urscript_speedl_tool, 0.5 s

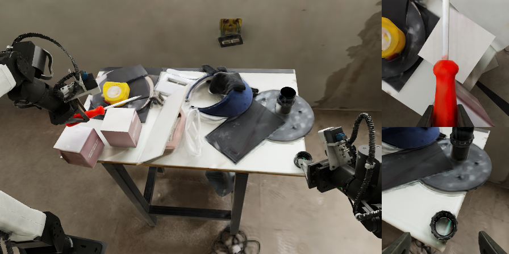R 267 638 332, -26 55 80, 95 0 30, 74. L -347 563 455, 35 91 21, 43 5 -90, 25. Camera 710, -7 82 57, 100 9 0

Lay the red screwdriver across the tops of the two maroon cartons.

speedl(in_tool([0.000, 0.000, 0.000, 0.00, 0.00, 0.00]), a=5) # right
rq_move(55) # right
speedl(in_tool([-0.003, -0.001, 0.000, 0.01, 0.00, 0.01]), a=5) # left
rq_move(215) # left
